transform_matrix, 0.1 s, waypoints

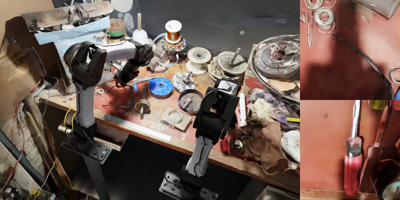R 277 -277 70, -9 -25 -96, 40 -90 20, 41. L 323 230 105, 3 44 -90, 98 -20 -6, 57. Camera -400 -253 999, 58 27 -77, 43 -90 0
right matrix: 0.914 0.395 -0.087 0.277 0.364 -0.897 -0.253 -0.277 -0.178 0.199 -0.964 0.070; gripper: 0.041
left matrix: 0.204 0.979 0.031 0.323 0.877 -0.196 0.438 0.230 0.435 -0.062 -0.898 0.105; gripper: 0.057

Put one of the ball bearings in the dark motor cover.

right matrix: 0.914 0.395 -0.088 0.277 0.364 -0.897 -0.250 -0.276 -0.178 0.197 -0.964 0.070; gripper: 0.042
left matrix: -0.034 0.998 -0.058 0.306 0.872 0.058 0.486 0.269 0.489 -0.034 -0.872 0.112; gripper: 0.062
